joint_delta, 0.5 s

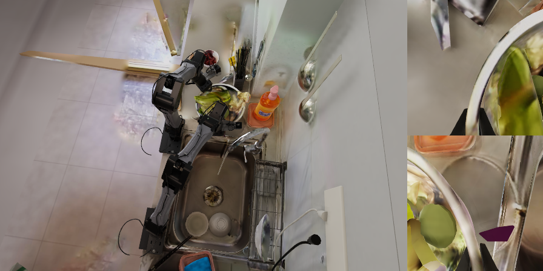R joints 68 137 123 -50 7 62, 228 291 293, 26 36 -90, 11 -93 -34, 11. L joints 75 87 52 -40 26 32, 140 501 286, 47 11 -88, 59 -77 22, 13. Camera 203 -189 1428, -5 35 -94, 99 14 0

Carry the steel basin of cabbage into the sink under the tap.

R500453422545501492489 L487457490497486521487
